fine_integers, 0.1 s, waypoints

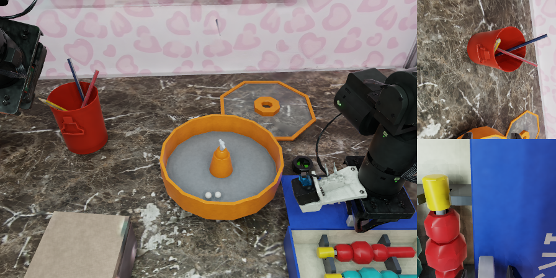R 243 -233 69, 0 0 -100, 100 -5 0, 31. L 342 233 265, 62 10 -78, 78 -24 58, 27. Camera -56 19 543, 71 -4 -70, -6 -100 0
24288,-23332,6927,22765,21639,6,3098,34172,23310,26458,20853,16940,8140,2740

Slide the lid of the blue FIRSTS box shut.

24280,-23376,6966,22713,21505,-16,3212,34170,23370,26484,20871,16877,8155,2920
